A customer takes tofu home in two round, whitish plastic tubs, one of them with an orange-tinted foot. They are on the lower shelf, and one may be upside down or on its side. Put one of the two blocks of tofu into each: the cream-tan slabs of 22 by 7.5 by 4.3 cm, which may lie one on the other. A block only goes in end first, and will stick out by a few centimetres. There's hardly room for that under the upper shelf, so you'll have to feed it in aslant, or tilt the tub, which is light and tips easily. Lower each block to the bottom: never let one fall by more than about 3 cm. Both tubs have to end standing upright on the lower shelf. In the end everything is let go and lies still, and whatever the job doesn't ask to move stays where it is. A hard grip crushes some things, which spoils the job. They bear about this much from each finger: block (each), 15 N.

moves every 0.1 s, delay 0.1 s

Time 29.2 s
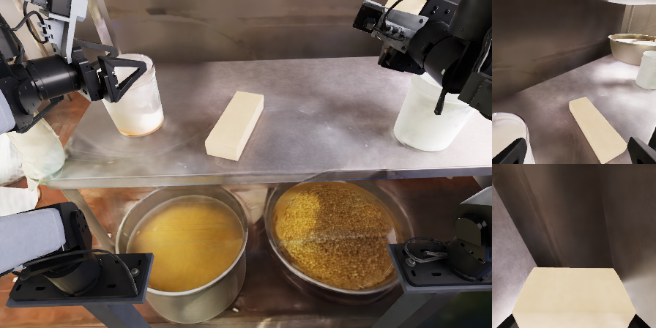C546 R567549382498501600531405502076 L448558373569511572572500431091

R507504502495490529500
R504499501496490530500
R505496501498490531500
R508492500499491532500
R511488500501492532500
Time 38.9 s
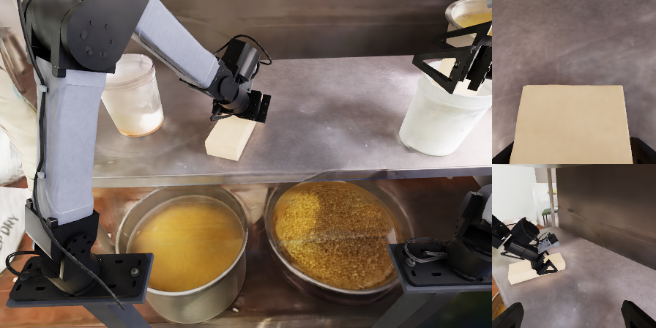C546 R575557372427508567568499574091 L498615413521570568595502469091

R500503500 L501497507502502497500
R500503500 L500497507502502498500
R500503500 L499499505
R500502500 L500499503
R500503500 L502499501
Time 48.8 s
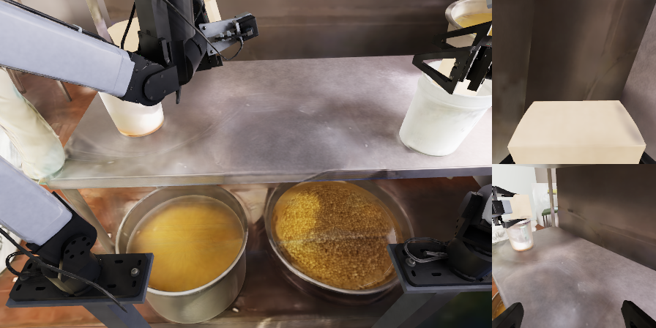C546 R575557372427508567568499574091 L479554400512504599521598493076

R500502500 L500490505502500507500
R500502500 L499497503500500507500
R500502500 L498504502498500506500
R500502500 L499506501498500504500
R500502500 L500506500
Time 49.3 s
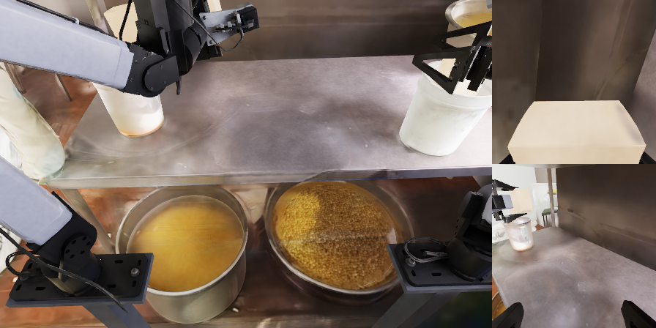C546 R575557372427508567568499574091 L479549401512501599516599497076

R500502500 L501504500
R500502500 L501503500
R500502500 L500502500
R500502500
R500502500
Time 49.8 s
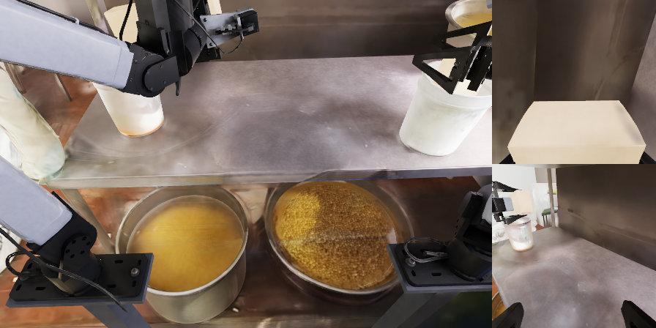C546 R575557372427508567568499574091 L479551401512503599514599495076

R500502500
R500502500
R500502500 L492499500499499493500
R500502500 L485498501499499487500
R500502500 L477497501498499481500
R500502500 L473495500498500477500
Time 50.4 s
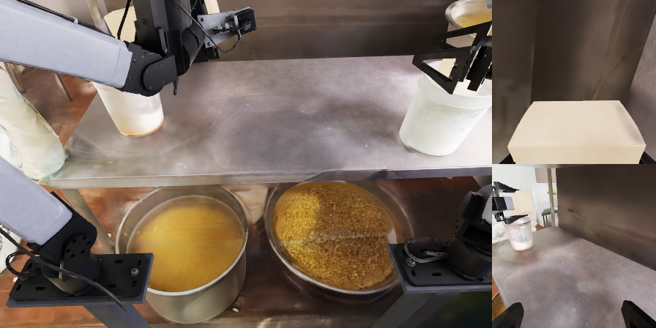C546 R575557372427508567568499574091 L477551403512504599519598494076

R500502500 L473493496498501475500
R500502500 L474491493499501473500
R500502500 L477492492499502472500
R500502500 L479495492498502472500
R500502500 L480499492497503472500
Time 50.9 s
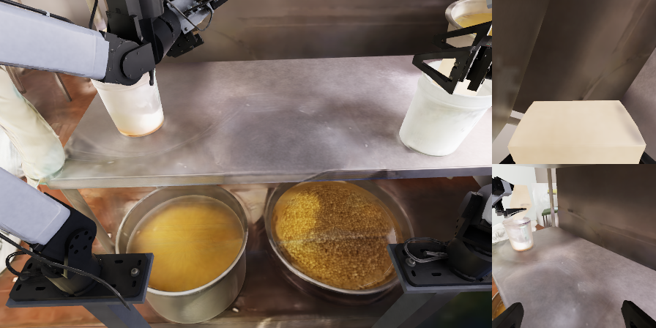C546 R575557372427508567568499574091 L466548405510504599544589492076

R500502500 L481500491497503472500
R500502500 L480500491498503472500
R500502500 L478500490499503471500
R500502500 L477500490499503471500
R500502500 L476500490500503470500
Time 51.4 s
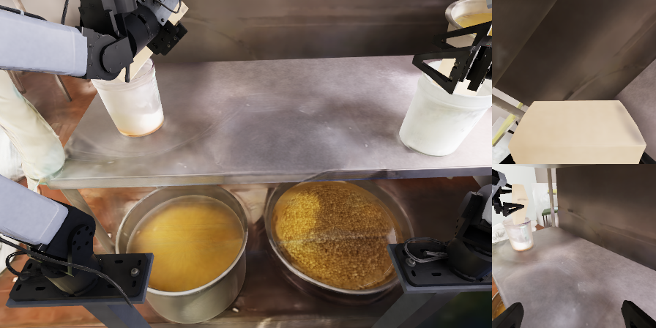C546 R575557372427508567568499574091 L456549406511507599568572488076

R500502500 L477500491500503470500
R500502500 L478499491501503470500
R500502500 L478499492501503470500
R500502500 L478498493502503469500
R500502500 L477499495502502469500
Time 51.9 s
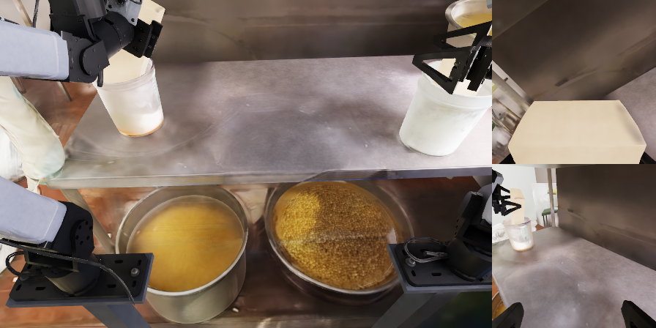C546 R575557372427508567568499574091 L444552407511510599587548485076

R500502500 L476500496501502470500
R500502500 L477505498501502470500
R500502500 L478512500501502470500
R500502500 L485523500501502473500
R500502500 L491531498501503476500
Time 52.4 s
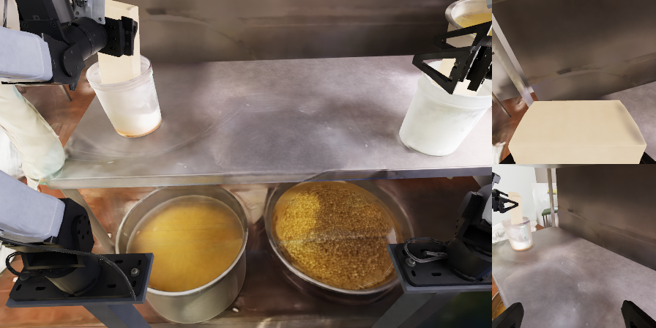C546 R575557372427508567568499574091 L431556409511512599597520487076

R500502500 L498529495503503481500
R500502500 L501522495505503485500
R500502500 L502511496507502489500
R500502500 L504504497508502491500
R500502500 L505500495507502493500
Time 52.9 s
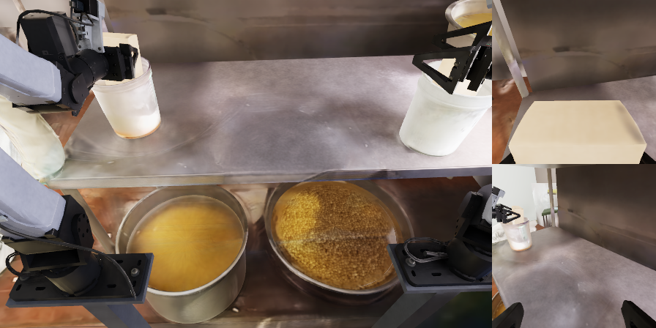C546 R575557372427508567568499574091 L428570409513516598599506486076

R500502500 L505500494506502493500
R500502500 L504500493504501493500
R500502500 L504501494503501493500
R500502500 L503501494503501493500
R500502500 L503501494503501493500
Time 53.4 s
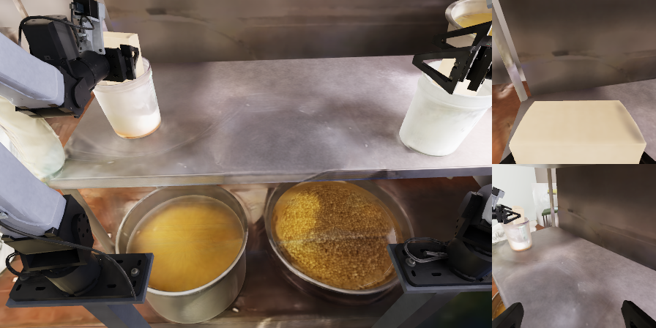C546 R575557372427508567568499574091 L429570409514513598599506485076

R500502500 L503500495502501494500
R500502500 L503500496501501495500
R500502500 L503500498501501496500
R500502500 L503500499
R500502500 L502500499
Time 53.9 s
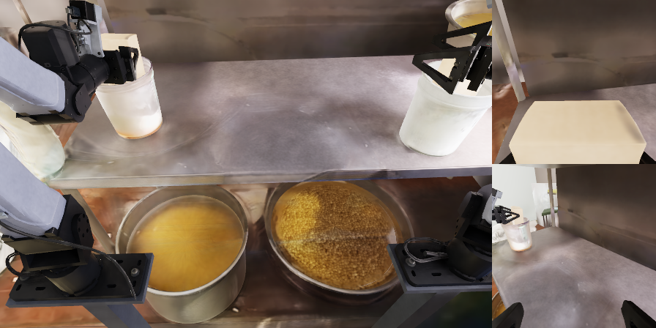C546 R575557372427508567568499574091 L429570408515509598599501485076

R500503500
R500502500
R500502500
R500502500
R500502500 L501502500500500501517
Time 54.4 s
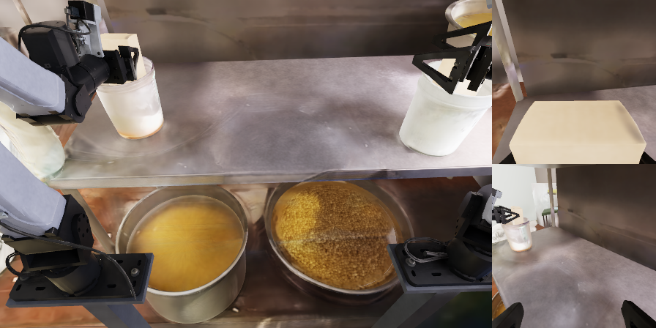C546 R575557372427508567568499574091 L429570408515509598599500485076

R500502500 L500503499500500501517
R500502500 L499509498496499501511
R500502500 L498525497490499500500
R500502500 L497530488486499499500
R500502500 L495531479485498499500
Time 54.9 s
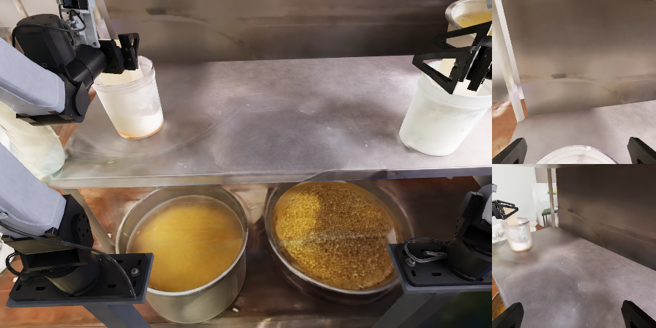C546 R575557372427508567568499574091 L430561408517495598599503483091

R500502500 L493533465484498499500
R500502500 L490539458481498499500
R500502500 L489546462477498498500
R500502500 L491549469475498497500
R500502500 L494553479473499496500
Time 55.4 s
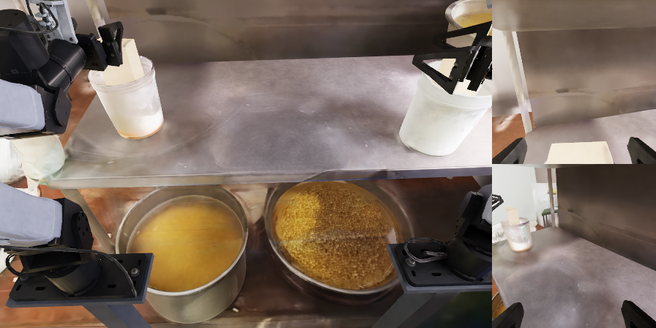C546 R575557372427508567568499574091 L428550394517485597599507484091

R500502500 L494558484471499496500
R500502500 L494564492471498495500
R500502500 L494566498471498495500
R500502500 L495566502472498495500
R500502500 L494565502474498495500
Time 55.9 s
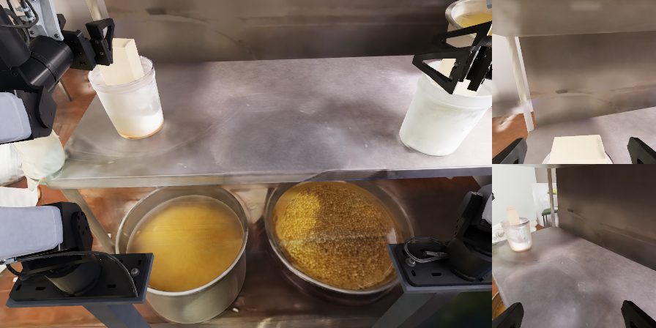C546 R575557372427508567568499574091 L428547388518487598598507483091

R500502500 L494561502475497496500
R500502500 L494560502476497496500
R500502500 L494557502477497496500
R500502500 L494551501479497497500
R500502500 L495542501482498497500
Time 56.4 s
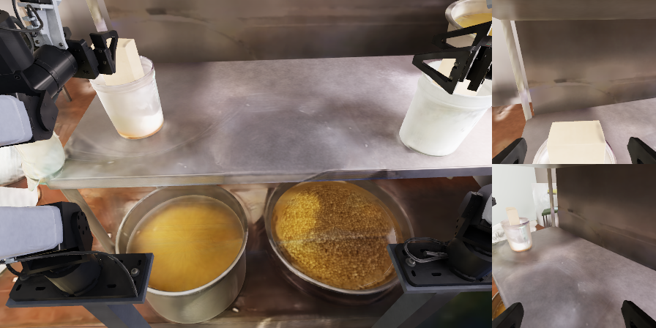C546 R575557372427508567568499574091 L427554388518494598598505483091

R500502500 L497534500485499497500
R500502500 L498527500488499497500
R500502500 L499522500490499497500
R500502500 L500517500492499498500
R500502500 L500512500494499498500
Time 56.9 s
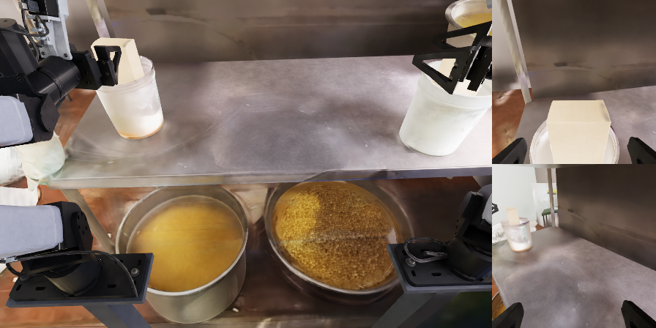C546 R575557372427508567568499574091 L427561388517505599599502483091

R500502500 L500507500497499499500
R500502500
R500502500
R500502500 L500498500
R500502500 L501498500
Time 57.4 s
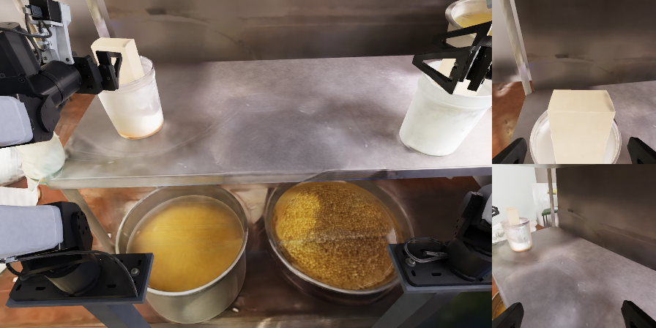C546 R575557372427508567568499574091 L426564388515509598599500485091

R500502500 L501498500
R500502500 L501498500
R500502500 L501498500
R500502500 L501498500
R500502500 L501498500
R500502500 L501497500
R500502500 L501497500
R500502500 L501497500
R499502495499505500500 L501497500
R497501491499509500500 L501497500
R496501486498514501500 L500497500
R497491486502517498500 L500497500
R498478488509517493500 L500497500
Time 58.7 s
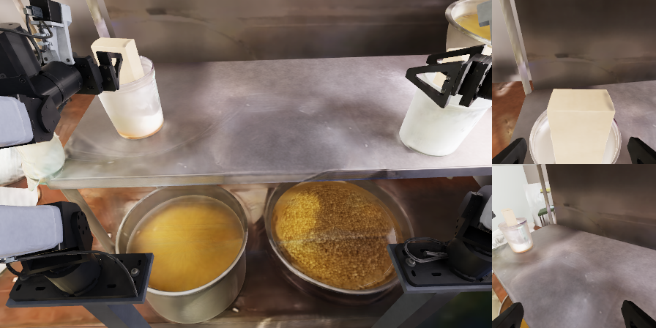C546 R573563367432511573573512567091 L426564388515509598599500485091

R499476489510516492500 L500497500
R501479492509514493500 L500498500
R502482494508513494500 L500498500
R503483497508509493500 L500498500
R503481500509506492500
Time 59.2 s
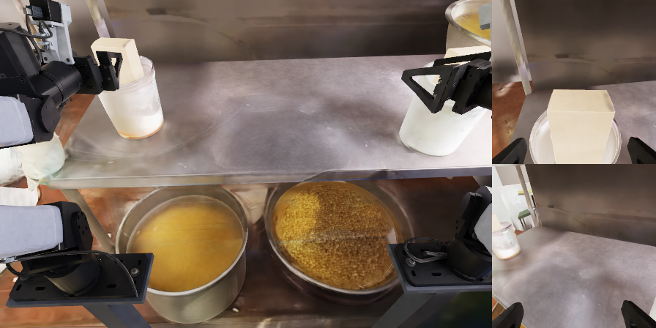C546 R571561362445512583583512554091 L426564388515509598599500485091

R503479502511503492500
R502476501513502491500
R501474501514501490500
R501474500514500490500
R500474500514500490500
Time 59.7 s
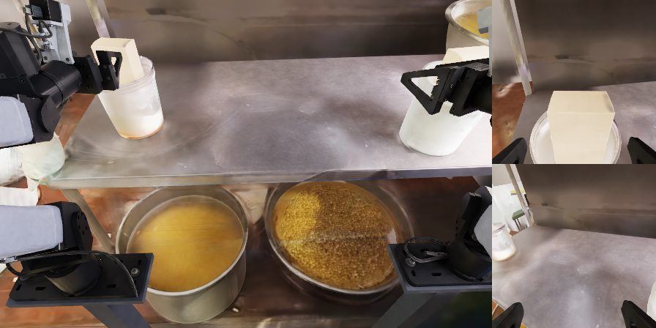C546 R572563362448514584585515550091 L426563388515508598599500485091

R500475500513500491500
R500477500512500492500
R500482501509500494500
R500490501506500497500
R500495501503500499500
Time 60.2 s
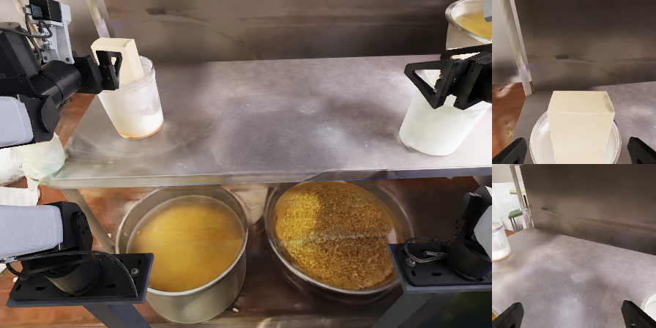C546 R572557362449510586586503551091 L426563388515508598599500485091

R500499500
hold
R500502500
R500503500
R500503500
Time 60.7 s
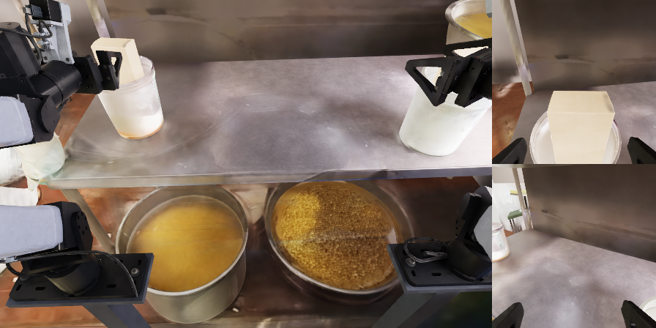C546 R572556362449508586586500551091 L426563388515508598599500485091

R500503500
R500503500
R500503500
R500503500
R500503500
R500503500
R500503500
R500503500
R500503500
R500503500
R500503500
R500503500
R500503500
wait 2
